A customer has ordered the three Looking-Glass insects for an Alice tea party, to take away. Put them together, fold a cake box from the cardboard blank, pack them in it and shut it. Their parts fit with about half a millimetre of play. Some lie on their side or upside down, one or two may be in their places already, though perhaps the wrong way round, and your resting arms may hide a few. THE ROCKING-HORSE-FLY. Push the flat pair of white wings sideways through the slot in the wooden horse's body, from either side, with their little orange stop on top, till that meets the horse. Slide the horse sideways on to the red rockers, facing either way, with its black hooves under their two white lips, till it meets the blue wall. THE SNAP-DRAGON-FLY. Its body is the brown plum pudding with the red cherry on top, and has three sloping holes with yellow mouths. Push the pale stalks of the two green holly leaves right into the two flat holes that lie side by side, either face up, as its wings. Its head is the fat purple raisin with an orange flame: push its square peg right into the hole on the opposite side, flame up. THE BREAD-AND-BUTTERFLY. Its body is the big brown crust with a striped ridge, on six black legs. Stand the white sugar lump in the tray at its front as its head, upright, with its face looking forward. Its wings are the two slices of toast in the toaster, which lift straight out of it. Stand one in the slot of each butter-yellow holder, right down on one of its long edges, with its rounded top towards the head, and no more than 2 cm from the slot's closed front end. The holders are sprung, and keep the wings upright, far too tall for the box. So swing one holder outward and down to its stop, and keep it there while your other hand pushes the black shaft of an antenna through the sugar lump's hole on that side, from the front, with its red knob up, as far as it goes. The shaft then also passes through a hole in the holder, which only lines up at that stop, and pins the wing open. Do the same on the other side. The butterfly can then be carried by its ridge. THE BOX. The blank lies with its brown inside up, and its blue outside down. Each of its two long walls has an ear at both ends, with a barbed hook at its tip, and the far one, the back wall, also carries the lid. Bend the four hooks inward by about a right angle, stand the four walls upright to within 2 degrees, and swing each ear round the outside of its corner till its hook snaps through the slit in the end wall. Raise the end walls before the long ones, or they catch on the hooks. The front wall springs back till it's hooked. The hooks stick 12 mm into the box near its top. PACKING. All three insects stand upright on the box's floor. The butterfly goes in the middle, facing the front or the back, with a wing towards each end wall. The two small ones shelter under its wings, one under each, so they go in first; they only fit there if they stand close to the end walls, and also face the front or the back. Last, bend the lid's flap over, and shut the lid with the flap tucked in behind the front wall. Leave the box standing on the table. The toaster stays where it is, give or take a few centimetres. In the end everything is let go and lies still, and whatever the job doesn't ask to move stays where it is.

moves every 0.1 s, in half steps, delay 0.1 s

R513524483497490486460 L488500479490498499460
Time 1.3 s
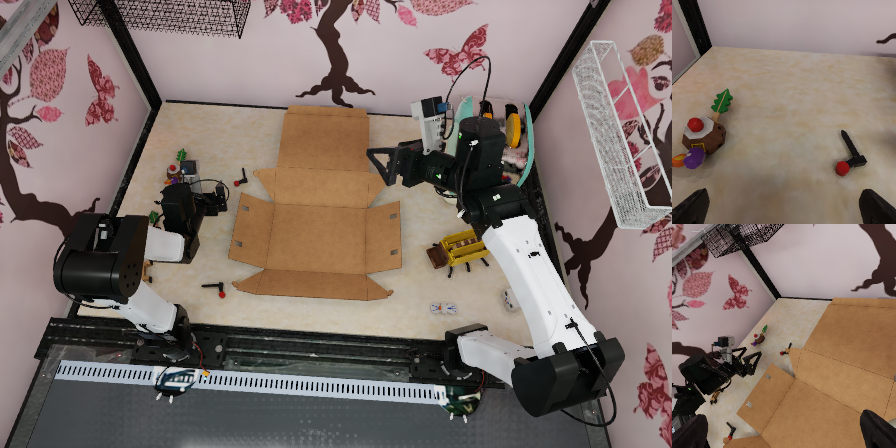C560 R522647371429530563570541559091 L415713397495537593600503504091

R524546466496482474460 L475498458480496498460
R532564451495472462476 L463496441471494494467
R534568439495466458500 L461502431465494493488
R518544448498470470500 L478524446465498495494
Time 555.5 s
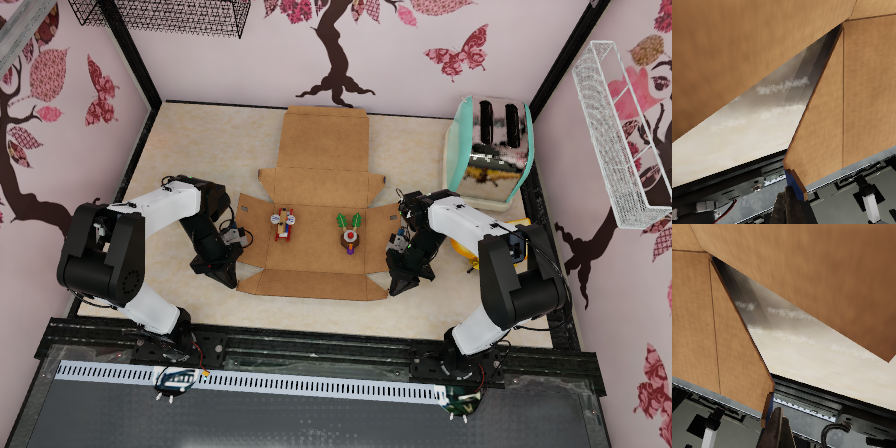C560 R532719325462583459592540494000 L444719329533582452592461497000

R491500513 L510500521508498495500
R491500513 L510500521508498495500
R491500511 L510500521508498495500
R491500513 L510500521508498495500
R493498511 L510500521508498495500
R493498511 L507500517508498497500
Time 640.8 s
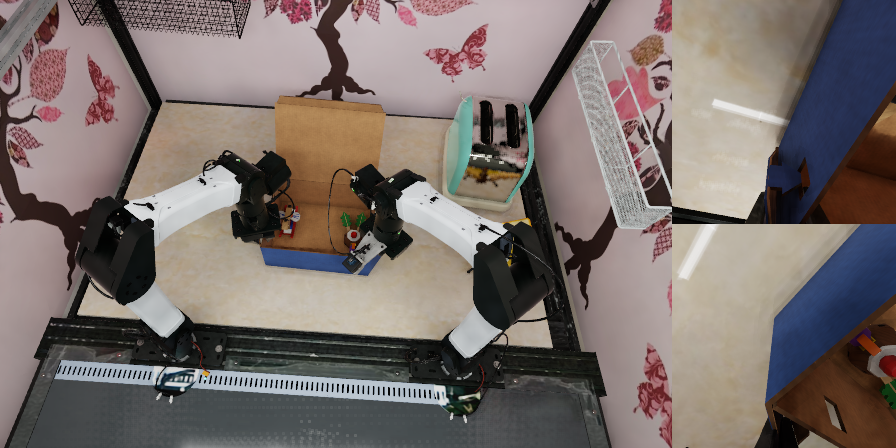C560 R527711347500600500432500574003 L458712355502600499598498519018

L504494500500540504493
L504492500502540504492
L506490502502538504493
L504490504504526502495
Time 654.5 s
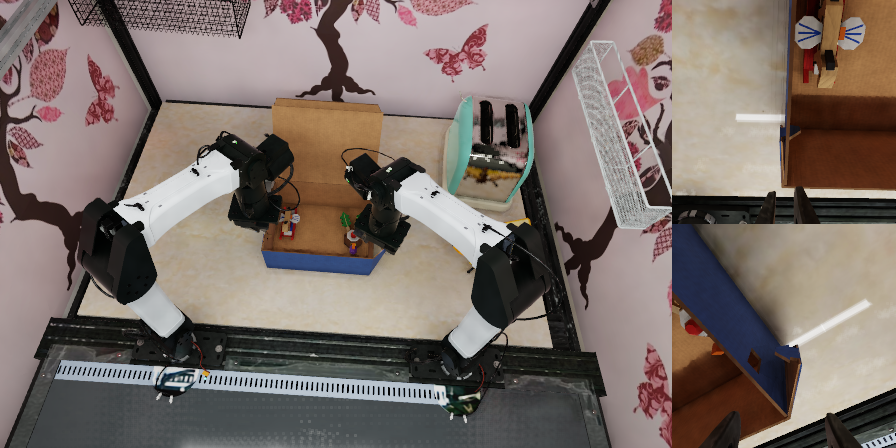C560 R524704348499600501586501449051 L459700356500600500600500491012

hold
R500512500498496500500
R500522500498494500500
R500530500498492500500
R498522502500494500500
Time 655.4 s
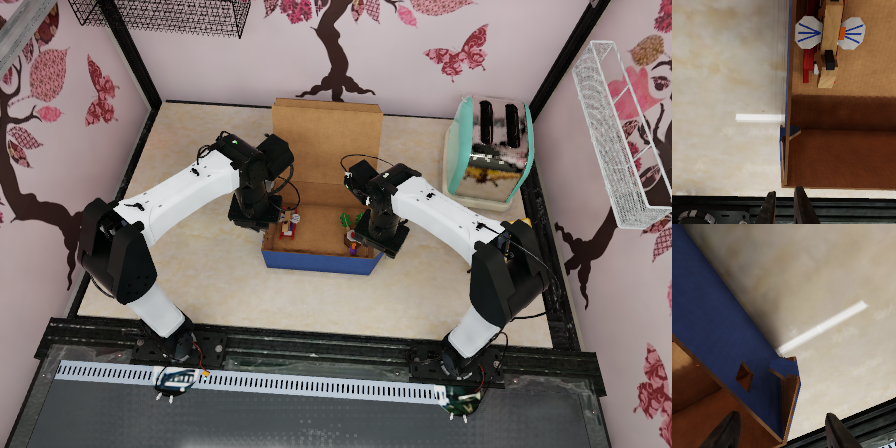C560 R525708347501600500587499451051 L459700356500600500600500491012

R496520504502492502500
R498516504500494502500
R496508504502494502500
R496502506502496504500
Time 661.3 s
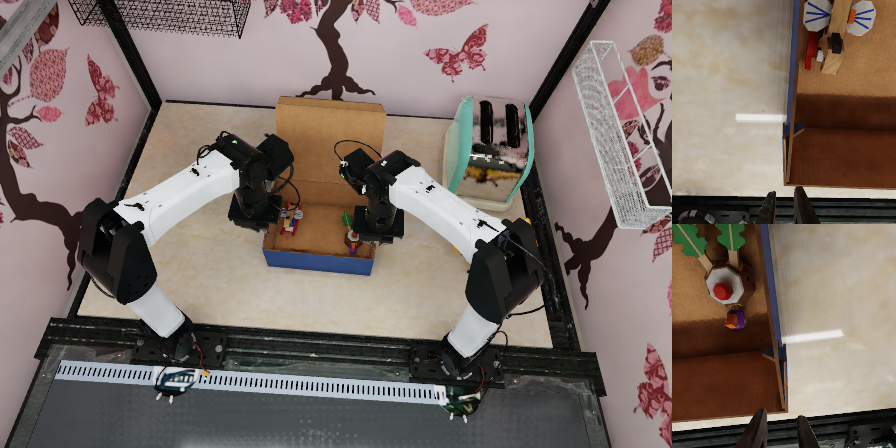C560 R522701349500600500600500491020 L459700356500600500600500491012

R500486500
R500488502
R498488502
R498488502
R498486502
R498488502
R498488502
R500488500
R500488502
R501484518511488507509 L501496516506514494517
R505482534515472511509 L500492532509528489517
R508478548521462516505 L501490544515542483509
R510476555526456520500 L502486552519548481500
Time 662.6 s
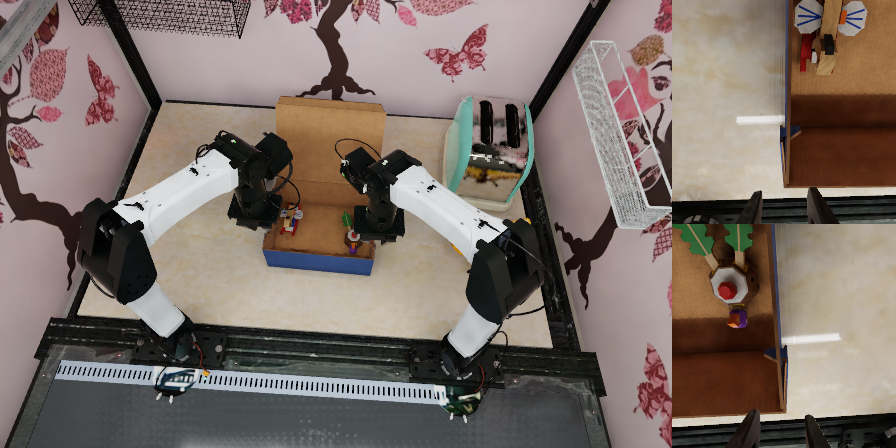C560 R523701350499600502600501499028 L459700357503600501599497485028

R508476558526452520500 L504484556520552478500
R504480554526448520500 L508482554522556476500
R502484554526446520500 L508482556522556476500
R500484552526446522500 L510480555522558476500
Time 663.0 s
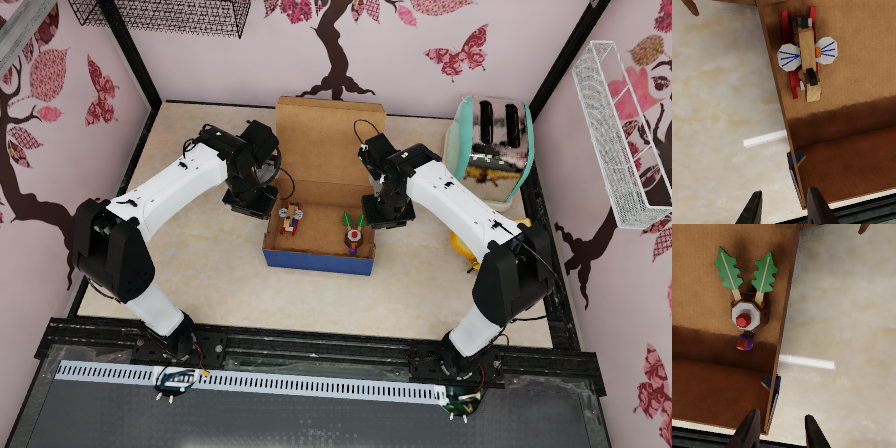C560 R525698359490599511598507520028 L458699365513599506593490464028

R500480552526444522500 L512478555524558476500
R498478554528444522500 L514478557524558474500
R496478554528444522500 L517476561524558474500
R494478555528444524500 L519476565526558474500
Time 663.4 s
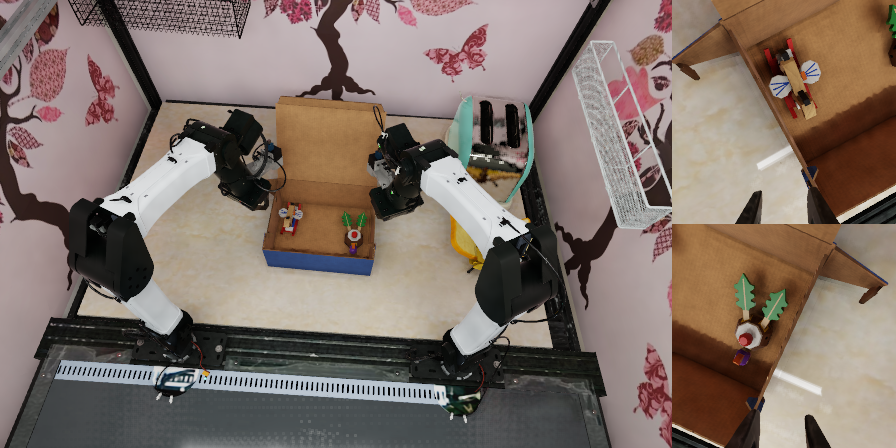C560 R528697366479597516589512544028 L458697371525596510580486441028

R494478555528444524500 L521480565524560474500
R492478559528444524500 L519482563524560474500
R491478561528442524500 L519482563524560474500
R489476563528442524500 L518480559524558472500
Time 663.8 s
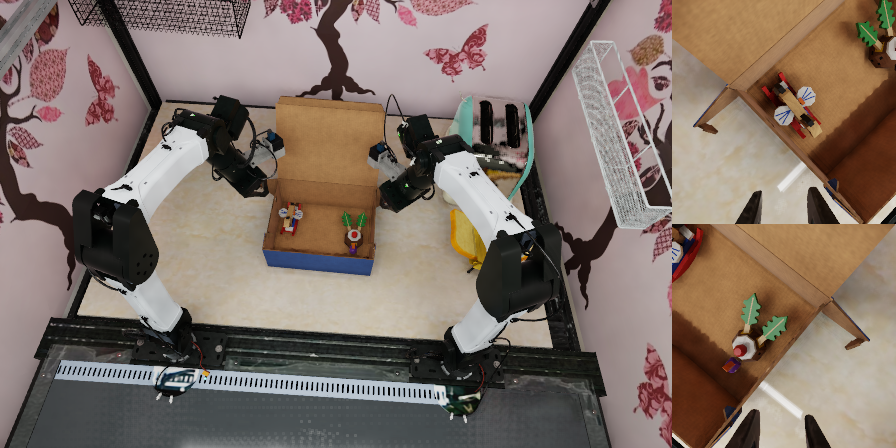C560 R530696373467593519575513565028 L458695380537592510561484422028

R489474561528442526500 L518480557524558472500
R490472557528442526500 L518480555524558472500
R492474555528442526500 L516480551522560472500
R492474549526444526500 L516482547520560472500
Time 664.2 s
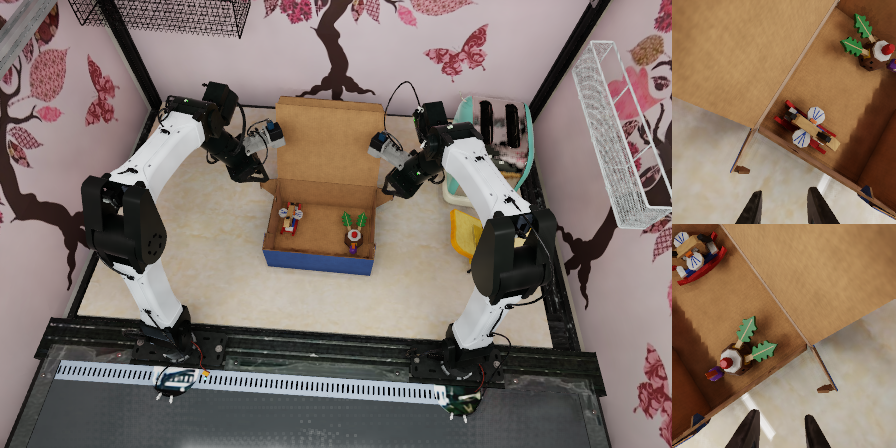C560 R531694382455587518555511583028 L458693389549587509538488408028

R493488543524446524500 L513494539518556475500
R493500535520450523500 L513506533516552475500
R492516521513462519500 L511520515511540481500
R491522509509476515500 L511526507505526484500
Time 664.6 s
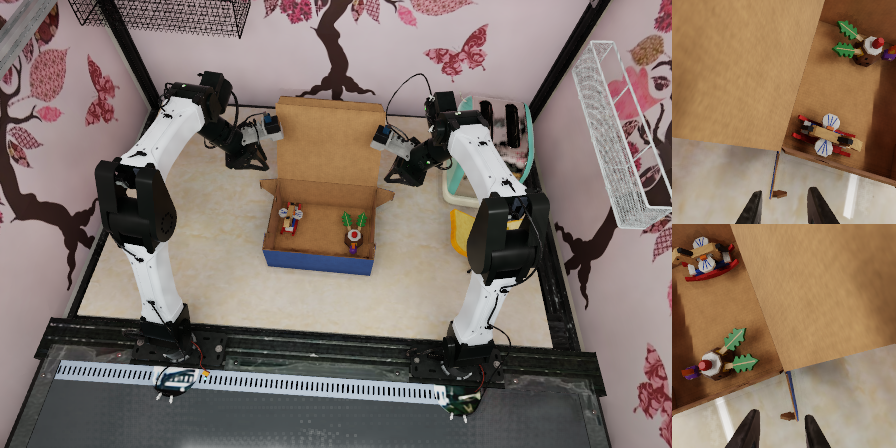C560 R531694390445582515533505594028 L459694397558581504514494401028

R490520503505486514500 L510526501503516488500
R490514501503492514500 L510520499501510490500
R492514503501496512500 L508524501499506492500
R494518502501498512500 L506524506499504492500
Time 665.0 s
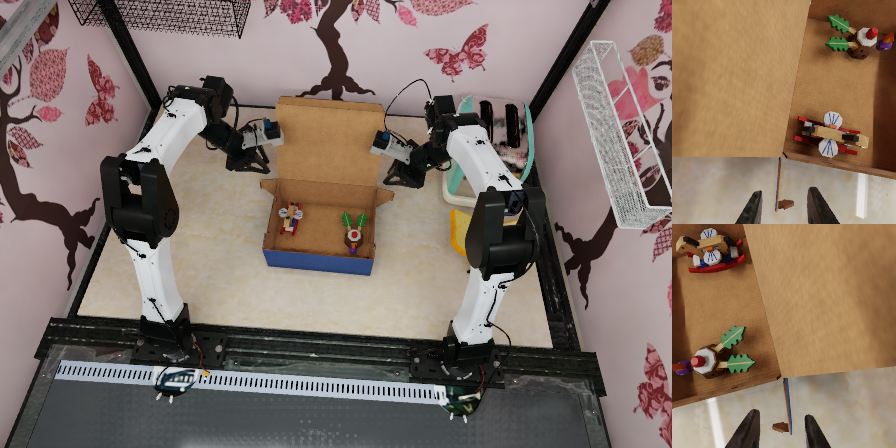C560 R531697390442580513525503597028 L459697397560580501506496400028

R496522502499500510500 L506524506499502492500
R496522502499500510500 L506526504497502492500
R494518504501500510500 L506526504497502492500
R494518504501500510500 L506524506499502492500
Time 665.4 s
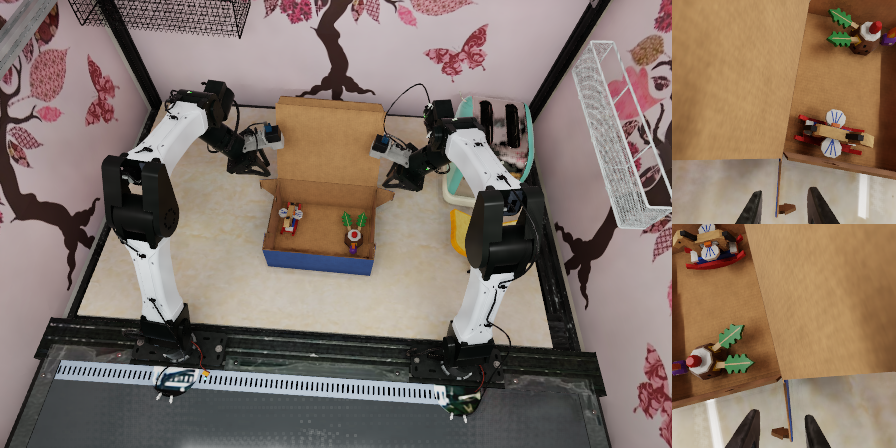C560 R531700390441580513525503597028 L459699397560580500505497400028

R496514504499500510500 L506520506497502492500
R496508504499500510500 L506514506497502492500
R496504504499500510500 L506510506497502492500
R496504502499500510500 L506508504497502492500
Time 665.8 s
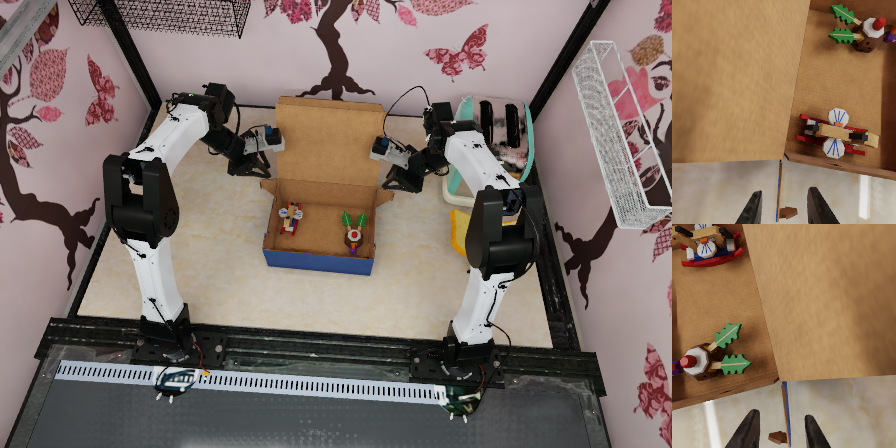C560 R531701390441580513525502597028 L459701397560580500505497400028

R496504502499500510500 L506508504497502492500
R496506502497500510500 L504508504497500492500
R496506500497500510500 L504504504500500494500
R496506500497500510500 L502504502
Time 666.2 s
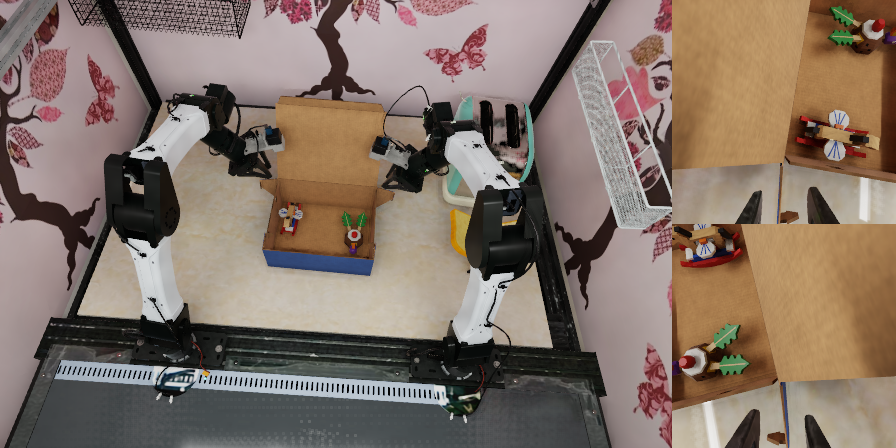C560 R531701390441580514525502597028 L460701397562579500505497400028

R496504500497500510500 L502506500
R496504500497500510500 L502504500
R496504500497500510500 L502504500
R496504500497500510500
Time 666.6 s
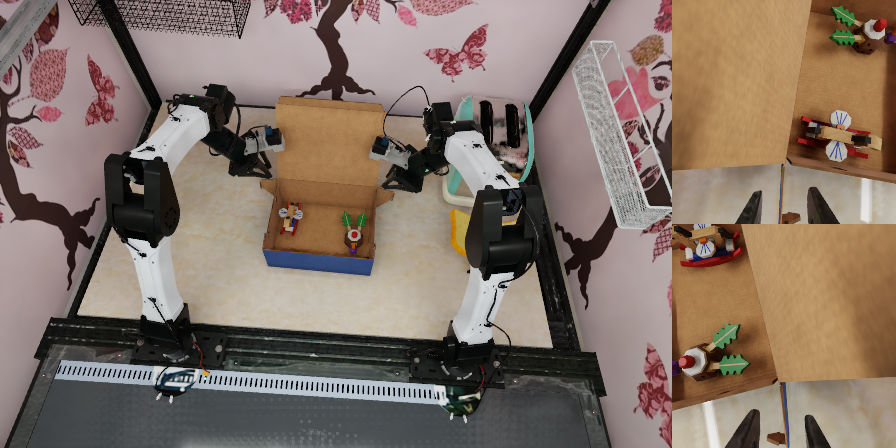C560 R531701390441580514524502597028 L460702397562579500505497400028

R496504500497500510500
R496504500497500508500
R498504500498500506500
hold
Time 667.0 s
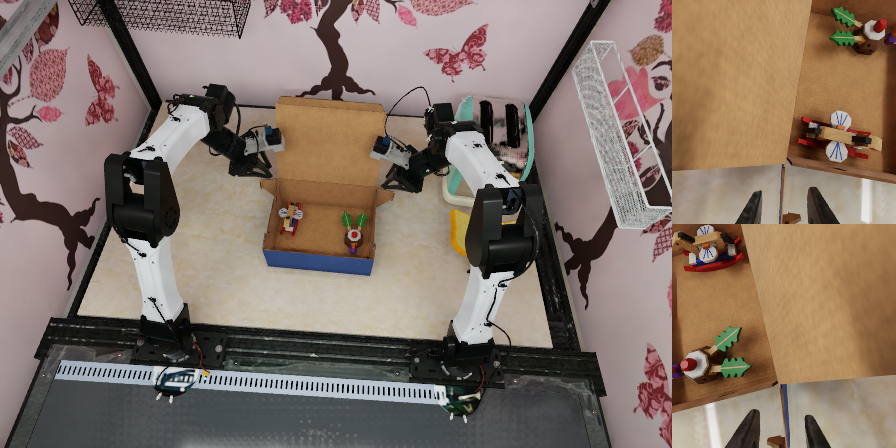C560 R530701391439578513525503597028 L460702397562578500505497400028

hold
hold
hold
hold
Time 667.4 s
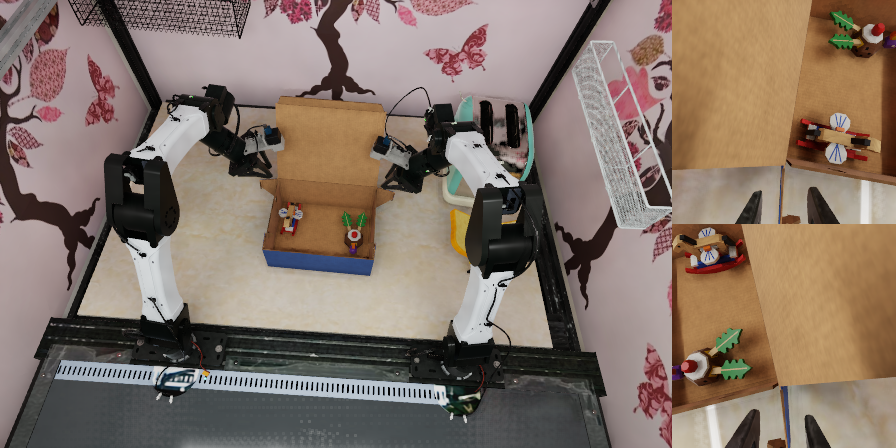C560 R530702391438577513524504597028 L460702397563577500505496400028

hold
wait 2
R500512500 L500512500
R500522500 L498524500
R500528502 L498530500
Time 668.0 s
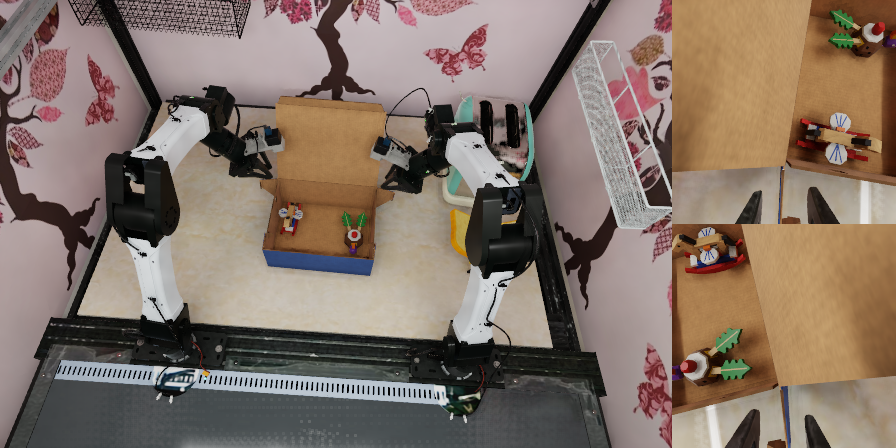C560 R530703390438577512524504597028 L460703397563577499504496400028

R500518504 L498520504
R500514506 L500514506
R500514506502498502500 L500512506502502500500
R500518504 L500514504
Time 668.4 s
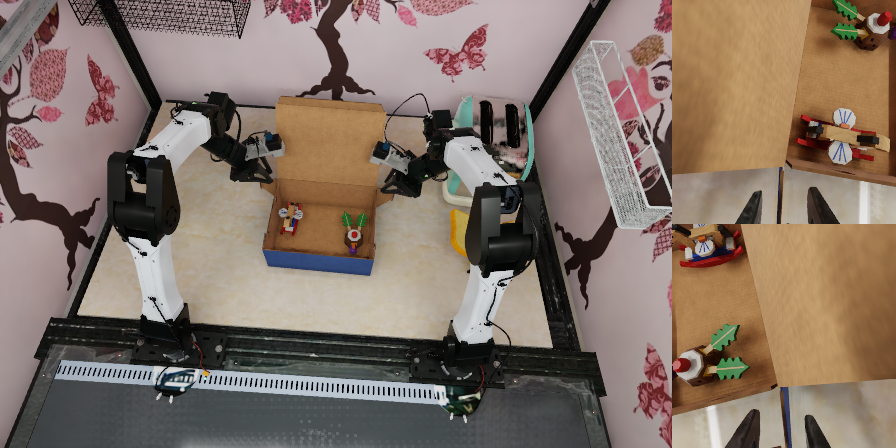C560 R530706390438577512524504597028 L460707397563577499504495400028

R500520504 L498518502
R498520502 L498518502
R498514504 L498514502
R498508504 L500506504
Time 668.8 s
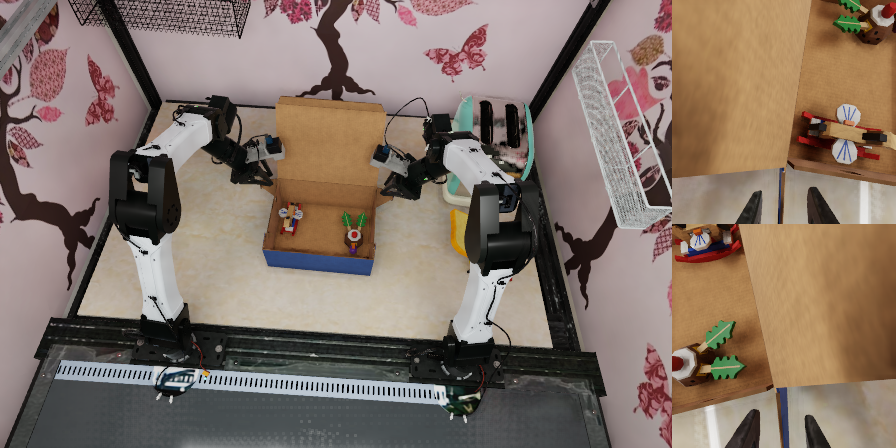C560 R530709390437577512524505597028 L460710397563578498504495400028

R498504502
hold
hold
hold
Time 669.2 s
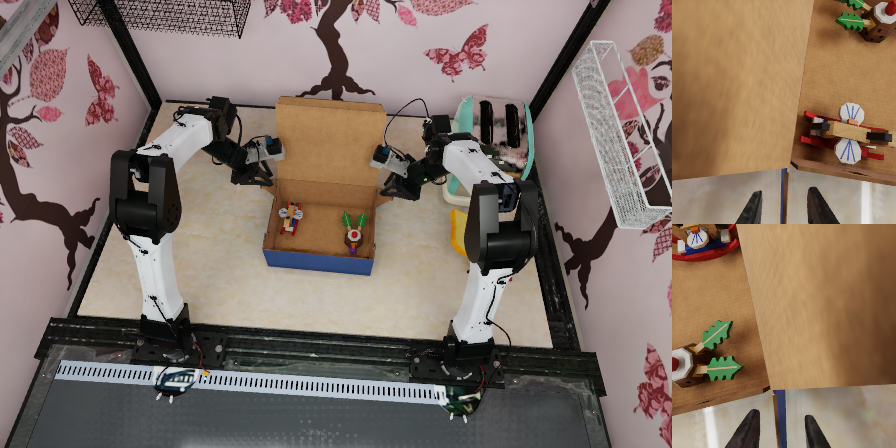C560 R530709391437577512524504597028 L460710397563578499504495400028

R500500500500500500492 L500498500502500498492
R500500500500500500492 L500498500502500498492
R500500500500500500489 L500498500500500500490
R500500500500500500494 L500496500500500500494
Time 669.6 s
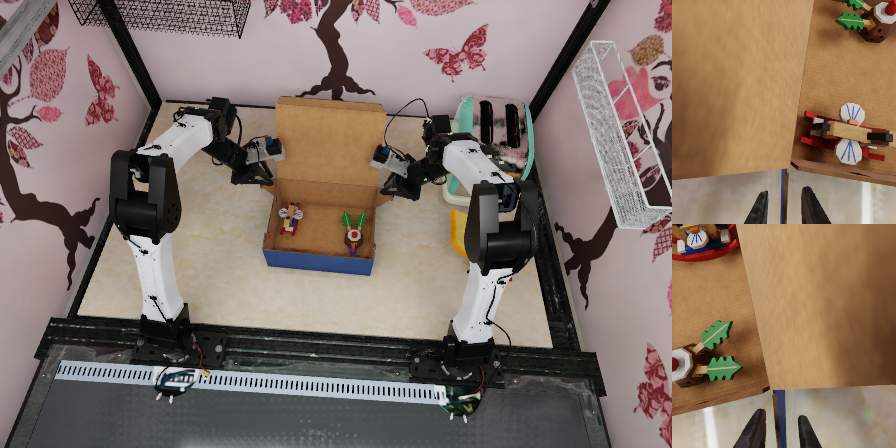C560 R530709391437577512524504597020 L460711397564577499504495400019

L500496500
L500496500
L502496500
L500496500
R500500500500500500494 L500496500502500500494
R500500500500500500494 L500496500500500500494
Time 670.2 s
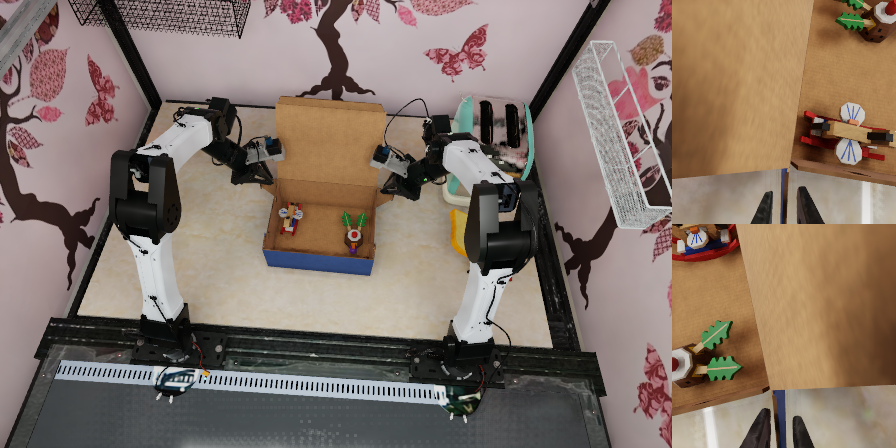C560 R530709391437577512524504597014 L460711397564577499504495400013

L500496500
L500496500
L500496500
L500496500
R500500500500500500495 L500496502502500500495
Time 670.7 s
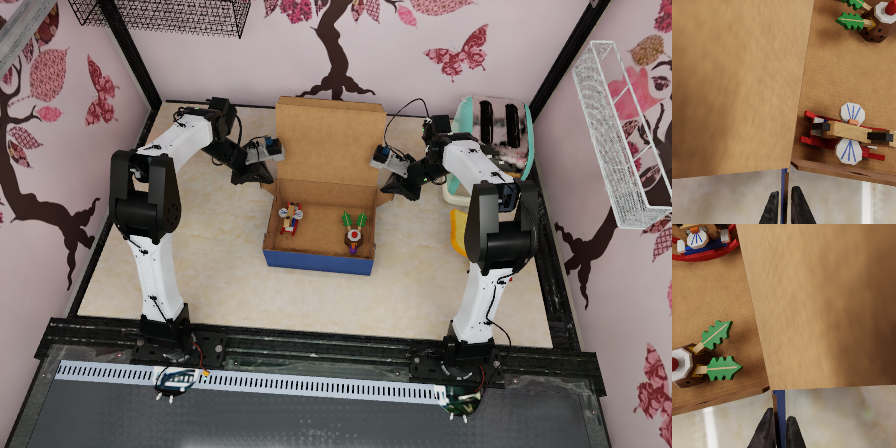C560 R530709391437577512524504597009 L460711397564577499504495400008

R500500500500500500495 L502496502502500500495
L500496502
L500496502
hold
L500496500
L500496502
hold
L500496502
L500496502
L500496502
L500496502
L502496502
L500496502
hold
hold
hold
L500496502
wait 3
R500500496504500500500 L500496498506500500500
R500500494508500499500 L500496494510500499500
R499500490510506499500 L499498490512494499500
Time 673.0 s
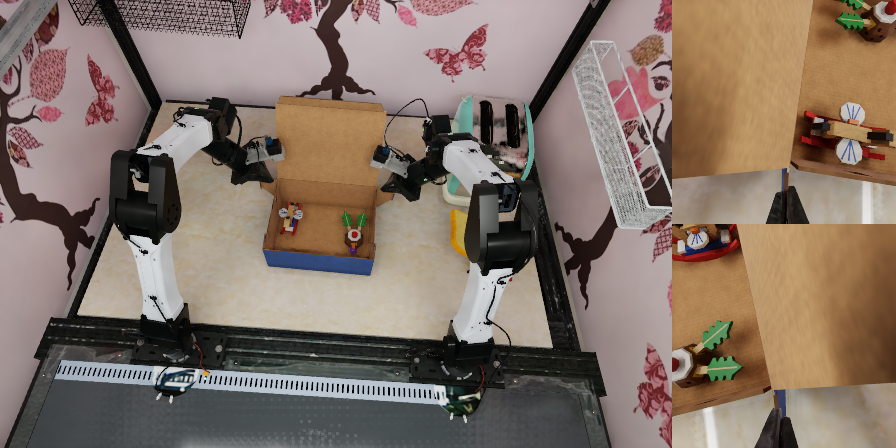C560 R530709391437576513524503597003 L460711397564577499503496400002

R497500490512510497500 L499498490514488499500
R499500492508522497500 L501496492510478499500
R502500496504532496500 L502496494506468500500
R502500498500538496500 L502496498502462500500
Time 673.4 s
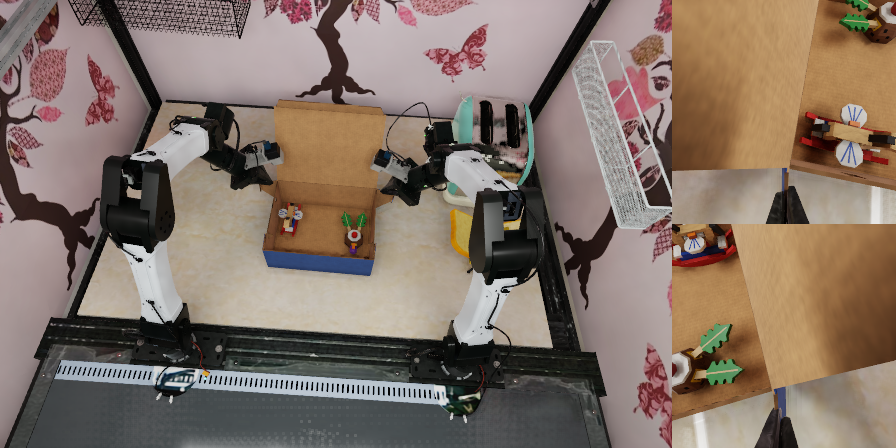C560 R530709389436574520529499596003 L459711396564576506509501400002

R502500500500542494500 L502496500502456500500
R504500502500544494500 L502496504502454500500
R504500502498546494500 L502496504502452500500
R504500502498548496500 L502496506502452500500
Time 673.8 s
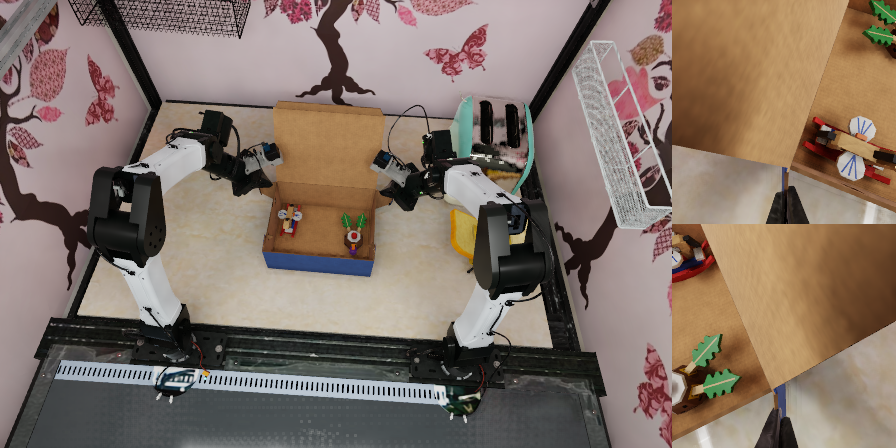C560 R530709388440574531545499590003 L459711394562576518527501404002

R504500502498548496500 L502496506502452500500
R502500504498550496500 L502496506502452500500
R502500504498550496500 L504496506502452500500
R502500502498550496500 L504496506502450500500
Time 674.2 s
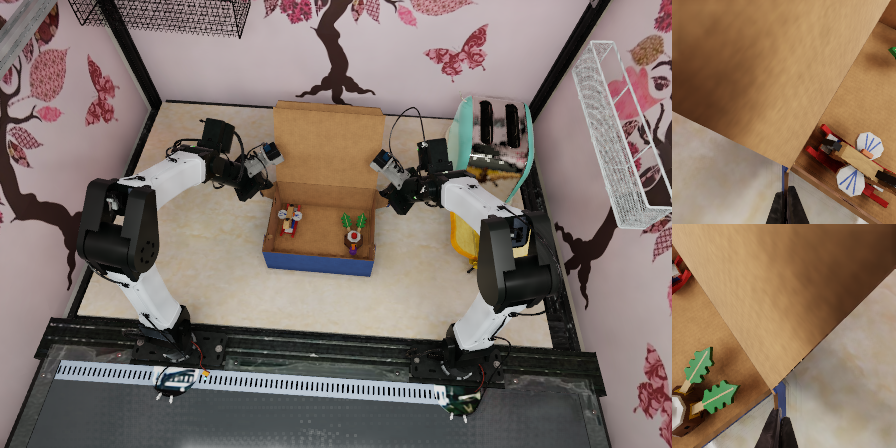C560 R529709388447574541561500579003 L460711394557576530546500411002

R504500502498550496500 L504496506504450500500
R504500502500538496500 L502496506504464502500
R504500502500526496500 L500496506504476502500
R506500502502516496500 L500496506506486502500
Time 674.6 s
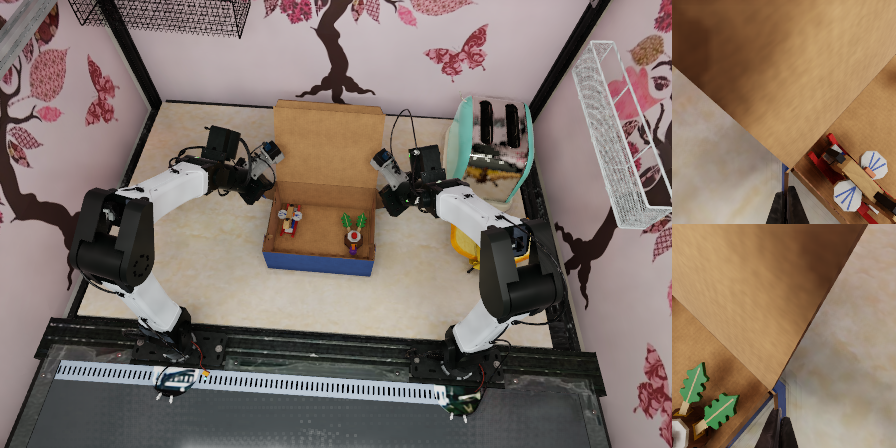C560 R529709388455575549575501567003 L460711393551577539562499422002

R506500502502512496500 L500496504506490502500
R506500502502510496500 L500496504506492502500
R506500502502508496500 L500496504506494502500
R504500502502508496500 L500496504506494502500
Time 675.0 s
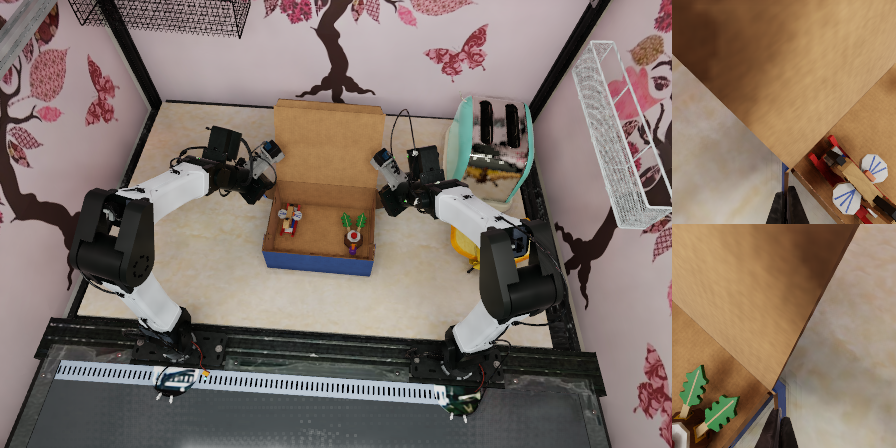C560 R529709388456575550576501565003 L460711394550577540564499423002

R504500502502508496500 L500496504506494502500
R504500502502508496500 L500496504506494502500
R504500502502508496500 L500496504506494502500
R504500502502508496500 L500496504506494502500
R504500500502506496500 L500498504506496502500
R506500500502506496500 L500498504506498502500
R506500500502504496500 L500498504506500502500
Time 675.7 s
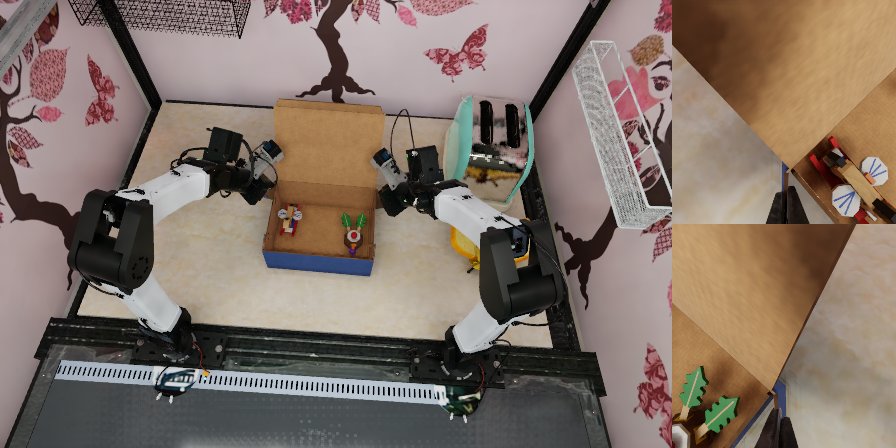C560 R529709388457575551577501564003 L460711394549577542566499425002

R502500500502502498509 L500498502502500502509
R500500500500500500509 L500500500500502500509
R500500502500500500507 L500500500500502500507
R498494504
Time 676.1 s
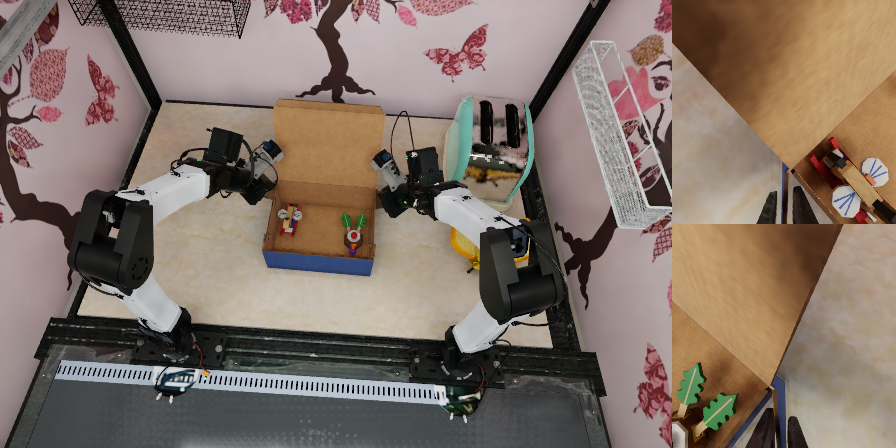C560 R529710387458576550577501564010 L460711394548577542567499425010

R496480506 L500488502
R497466510504500502500 L500476504
R497448510 L500460504
R495432512508500501500 L500442506502502500500
